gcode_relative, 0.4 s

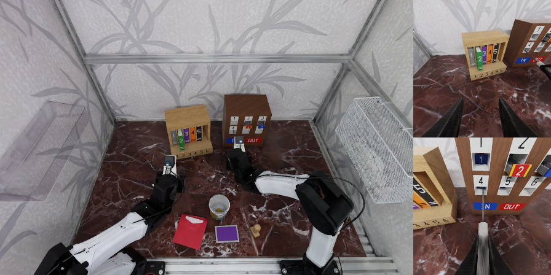R 437 -77 114, 90 -1 -44, 0 -100 2, 16. L 318 178 172, 94 -8 -35, -8 -100 0, 57. Camera -119 59 889, 64 0 -77, -1 -100 0

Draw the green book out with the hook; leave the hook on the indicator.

T1 G91 G1 X5.0 Y-0.1 Z1.5 A0.0 B0.0 C0.0 S0.3
T2 G91 G1 X0.0 Y0.0 Z0.0 A0.0 B0.0 C0.0 S56.9
